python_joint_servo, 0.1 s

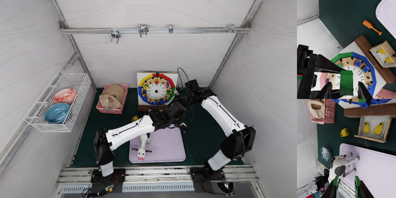R joints 22 94 92 -59 -35 26, 336 -89 253, 18 69 -70, 8 -72 -69, 33. L joints -62 102 101 -42 -25 92, 279 -92 269, 66 -38 -65, -33 63 -70, 35. Camera -121 64 881, 64 -1 -77, -2 -100 0
right.servo_j([0.390, 1.646, 1.614, -1.030, -0.618, 0.455])
right.gripper.move(0.033)
left.servo_j([-1.083, 1.786, 1.756, -0.737, -0.437, 1.608])
left.gripper.move(0.035)

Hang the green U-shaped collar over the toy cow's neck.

right.gripper.move(0.022)
left.servo_j([-1.076, 1.800, 1.764, -0.740, -0.431, 1.610])
left.gripper.move(0.036)
